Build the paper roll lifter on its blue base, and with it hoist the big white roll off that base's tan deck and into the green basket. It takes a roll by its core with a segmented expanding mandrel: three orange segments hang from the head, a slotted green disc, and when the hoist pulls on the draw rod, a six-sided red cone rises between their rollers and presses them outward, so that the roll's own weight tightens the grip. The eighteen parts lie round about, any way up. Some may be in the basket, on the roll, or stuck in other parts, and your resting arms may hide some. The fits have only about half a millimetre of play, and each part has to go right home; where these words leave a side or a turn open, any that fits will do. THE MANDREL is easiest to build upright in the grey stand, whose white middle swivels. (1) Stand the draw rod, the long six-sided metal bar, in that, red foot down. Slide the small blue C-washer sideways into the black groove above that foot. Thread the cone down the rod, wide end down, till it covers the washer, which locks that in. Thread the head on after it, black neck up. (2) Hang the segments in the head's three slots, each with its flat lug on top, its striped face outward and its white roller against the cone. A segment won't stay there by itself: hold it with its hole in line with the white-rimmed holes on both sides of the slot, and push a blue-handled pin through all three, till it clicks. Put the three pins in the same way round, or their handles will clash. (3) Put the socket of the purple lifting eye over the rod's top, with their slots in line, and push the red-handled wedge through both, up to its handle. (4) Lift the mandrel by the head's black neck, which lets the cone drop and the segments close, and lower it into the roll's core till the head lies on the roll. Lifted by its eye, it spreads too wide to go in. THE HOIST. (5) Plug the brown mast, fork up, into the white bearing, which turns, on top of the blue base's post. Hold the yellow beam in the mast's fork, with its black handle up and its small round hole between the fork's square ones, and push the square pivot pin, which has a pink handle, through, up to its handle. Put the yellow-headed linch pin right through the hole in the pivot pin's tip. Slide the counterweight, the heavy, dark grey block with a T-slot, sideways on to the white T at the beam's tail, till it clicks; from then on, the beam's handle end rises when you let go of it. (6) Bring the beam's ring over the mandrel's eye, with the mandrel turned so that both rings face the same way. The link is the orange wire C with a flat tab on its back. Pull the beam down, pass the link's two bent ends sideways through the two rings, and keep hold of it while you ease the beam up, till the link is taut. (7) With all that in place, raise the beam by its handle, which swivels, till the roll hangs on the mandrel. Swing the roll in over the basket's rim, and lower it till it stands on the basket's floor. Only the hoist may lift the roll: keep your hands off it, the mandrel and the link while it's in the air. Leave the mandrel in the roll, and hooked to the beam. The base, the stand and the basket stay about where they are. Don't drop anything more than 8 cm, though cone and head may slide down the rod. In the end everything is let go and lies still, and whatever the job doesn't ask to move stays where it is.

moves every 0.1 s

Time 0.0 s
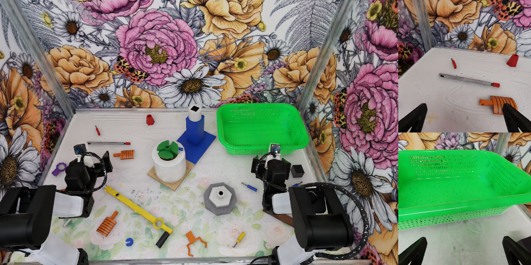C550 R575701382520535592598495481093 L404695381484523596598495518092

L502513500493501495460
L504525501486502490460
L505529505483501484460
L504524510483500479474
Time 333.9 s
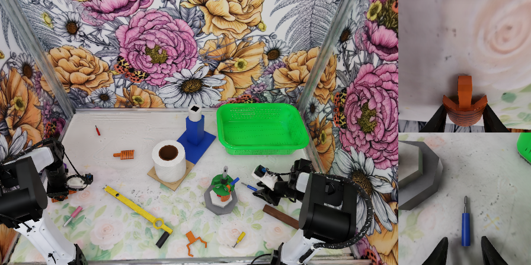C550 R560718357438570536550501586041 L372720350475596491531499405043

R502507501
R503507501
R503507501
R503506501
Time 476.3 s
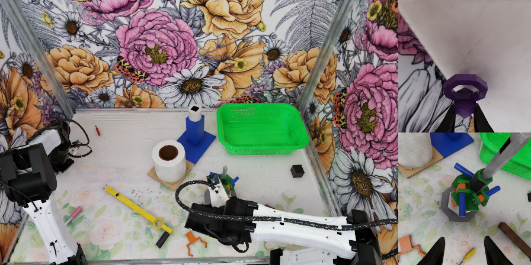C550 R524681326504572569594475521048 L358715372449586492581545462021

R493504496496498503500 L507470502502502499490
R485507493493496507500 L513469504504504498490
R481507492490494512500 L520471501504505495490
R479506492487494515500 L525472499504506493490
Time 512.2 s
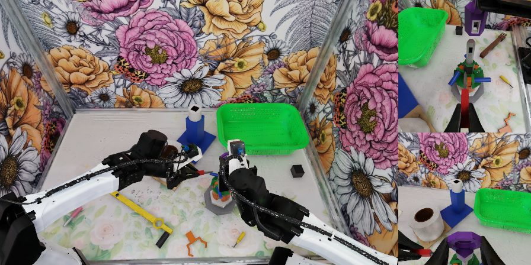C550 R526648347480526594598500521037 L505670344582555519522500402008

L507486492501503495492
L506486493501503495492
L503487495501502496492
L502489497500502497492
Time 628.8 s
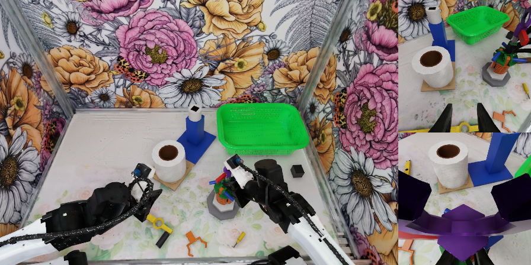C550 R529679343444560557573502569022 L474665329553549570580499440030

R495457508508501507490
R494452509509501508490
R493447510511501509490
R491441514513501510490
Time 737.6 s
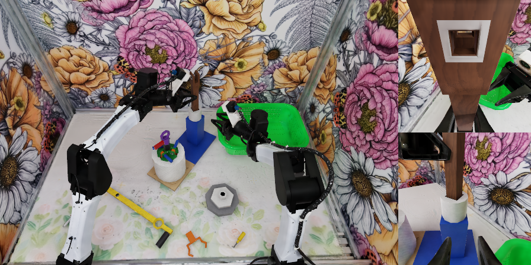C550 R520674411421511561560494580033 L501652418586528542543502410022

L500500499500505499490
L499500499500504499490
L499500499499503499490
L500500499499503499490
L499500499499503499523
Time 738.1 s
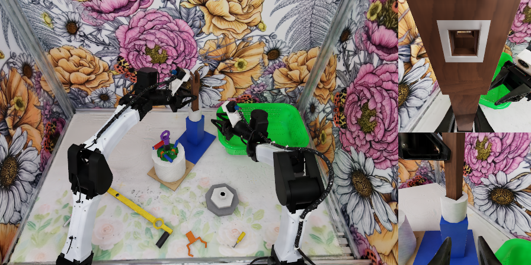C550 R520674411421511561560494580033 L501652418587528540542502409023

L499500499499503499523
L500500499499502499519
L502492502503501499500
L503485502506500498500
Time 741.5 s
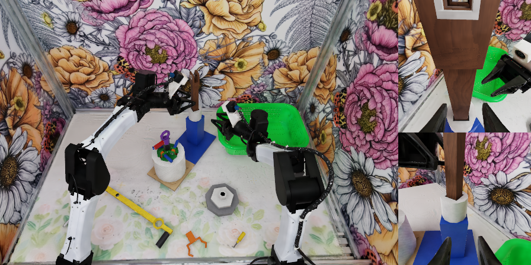C550 R520674411421511561560494580033 L498656416587531538540497409043

L477490495501498501500
L475491499502496502500
L474498498500495504500
L474505497497494505500
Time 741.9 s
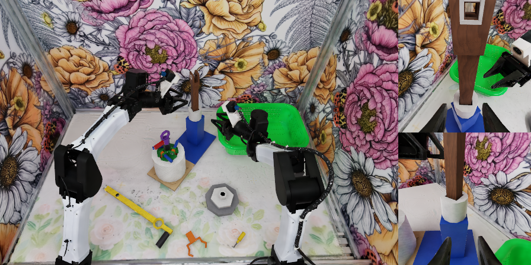C550 R520674411421511561560494580033 L491654415585532541544498410043

L472510497496492507500
L469513496494491508500
L464516494493490510500
L460517493492489511500
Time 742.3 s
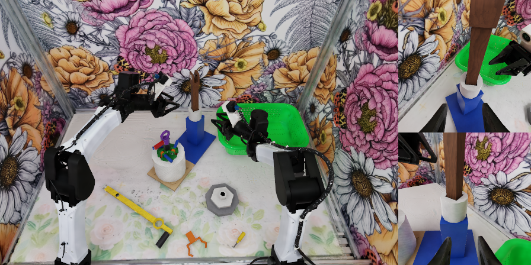C550 R520674411421511561560494580033 L482657413579541546551496414043

L457520490491488512500
L456523488490488513500
L462521488491490511500
L462522486491490511500
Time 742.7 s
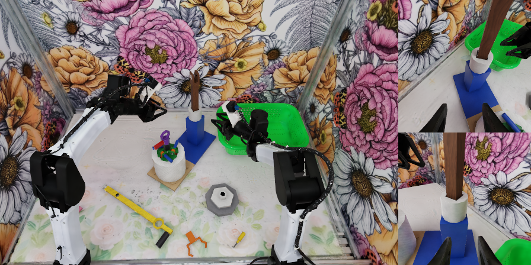C550 R520674411421511561560494580033 L471661409570551550560495420043

L461524483491491512500
L459525481490490512500
L458523479490491513500
L458524477490491513500
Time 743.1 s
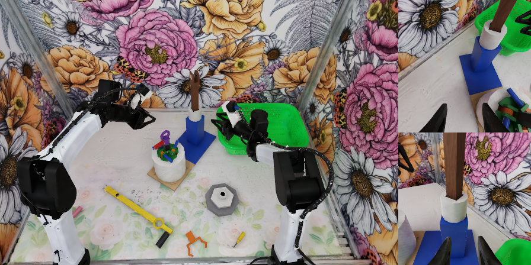C550 R520674411421511561560494580033 L458667403558564551569495428043

L458525475489491513500
L470521481491494510500
L471521481491494510500
L469523479490494510500
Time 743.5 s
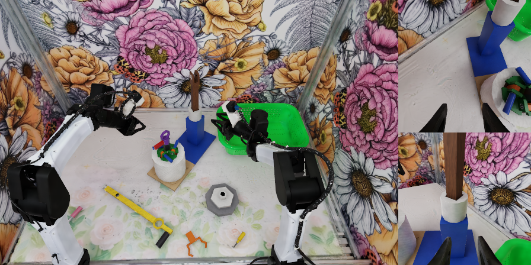C550 R520674411421511561560494580033 L449672397548573549574496433043

L464527473488493511500
L471521479491494509500
L471521478491495510500
L471523475490495511500
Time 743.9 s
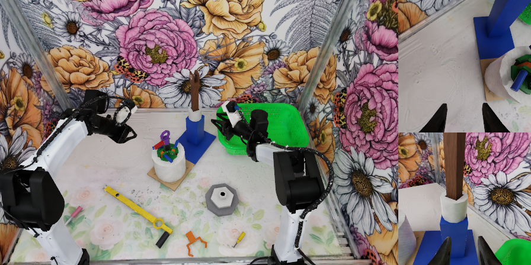C550 R520674411421511561560494580033 L441677390539580546578497438043

L465526470487494512500
L472521477489495509500
L472521475489496509500
L472524472488496510500
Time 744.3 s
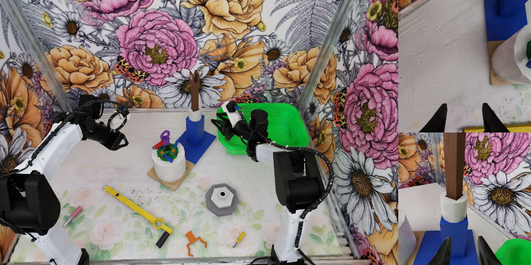C550 R520674411421511561560494580033 L433681384530586541582499442043

L467527466485495512500
L465527464484495513500
L464527463484495513500
L466527461483495512500
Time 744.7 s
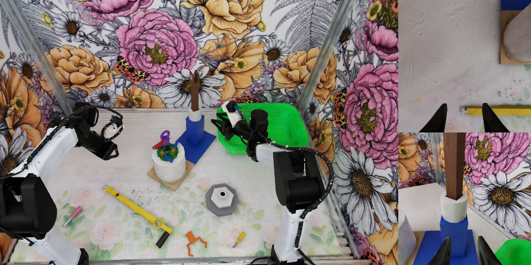C550 R520674411421511561560494580033 L423687375518593531585501447043

L466526460482496513500
L467525459482496513500
L469524460482497512500
L468524458481497512500
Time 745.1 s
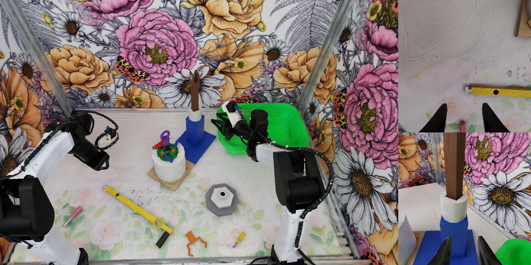C550 R520674411421511561560494580033 L415693366507598519587504450043

L468523457479498512500
L471521459480498511500
L471519455479499512500
L471520452477499512500
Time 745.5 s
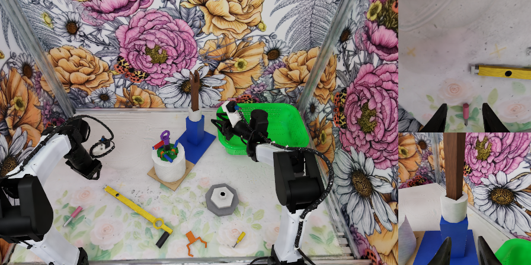C550 R520674411421511561560494580033 L407698357497600506587506452043

L474517455478499510500
L476515456479499509500
L479514459480500507500
L482514461481500506500
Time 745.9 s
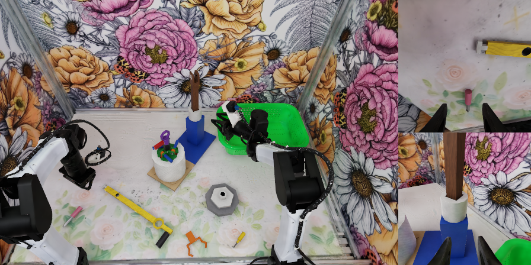C550 R520674411421511561560494580033 L401701349490599495588507452043

L486511466483500505500
L489512471486500503500
L491514475487499501500
L492514477488499501500
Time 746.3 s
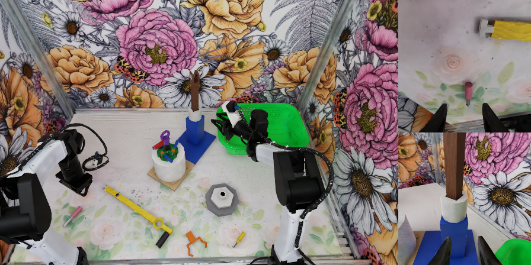C550 R520674411421511561560494580033 L398704344487598488588506453043

L493513481490499501500
L495512484491500500500
L496511482490500500500
L496511481490500500500
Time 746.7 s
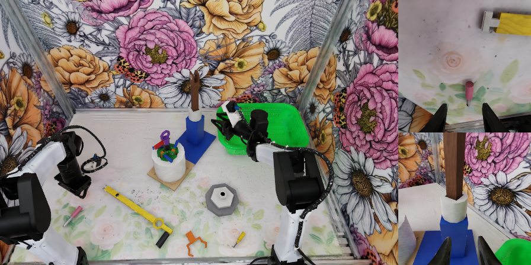C550 R520674411421511561560494580033 L397705343487598487588505453043

L497512479489500500500
L497510480489500500500
L497508483490500500500
L498507485491500500500
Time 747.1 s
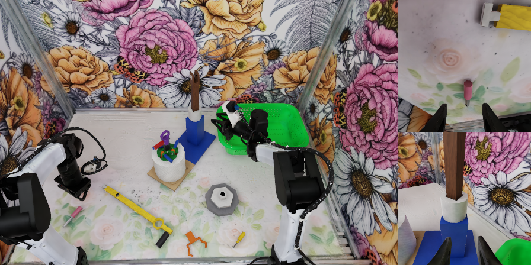C550 R520674411421511561560494580033 L396706341487598485588504453043

L498507485491500500500
L498506485491500500500
L498506484490500500500
L499506485491500500500
L500505487492500500500
L500503491495500499500
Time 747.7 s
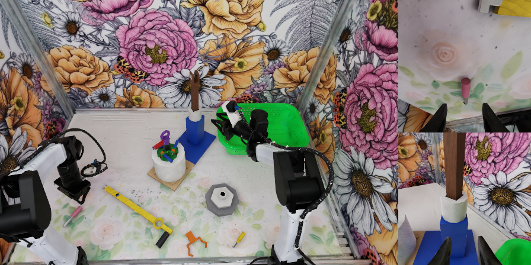C550 R520674411421511561560494580033 L396708339487597480588502453043

L500501496
hold
hold
hold
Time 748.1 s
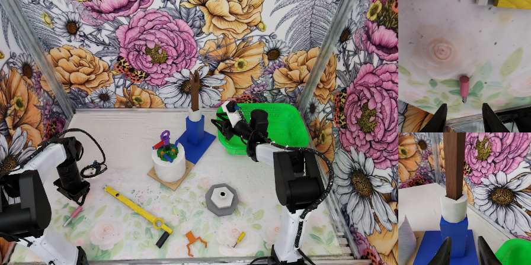C550 R520674411421511561560494580033 L396708337488597477588500453043

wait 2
L497509508504500501500
L494517514507501502500
L494517515508500502500
L494518510506500502500
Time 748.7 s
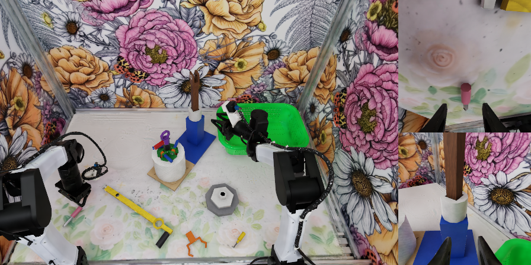C550 R520674411421511561560494580033 L395712338487597479588501453043

L495516505504500502500
L496517501502500501500
L496512502
L496510502502500501500
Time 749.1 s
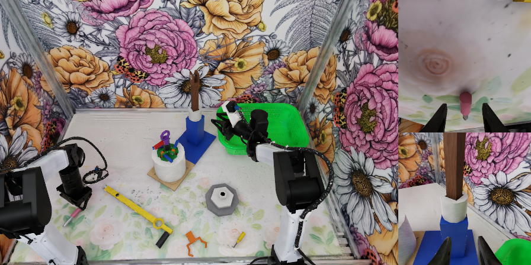C550 R520674411421511561560494580033 L395716337488597478588501453043

L497508502
L497508500501500501500
L497508499
L497506501
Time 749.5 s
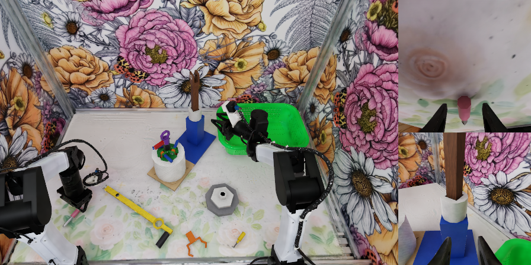C550 R520674411421511561560494580033 L395718335488597478588500453043

L498506500500500501500
L498505500
L498504500
L498503501
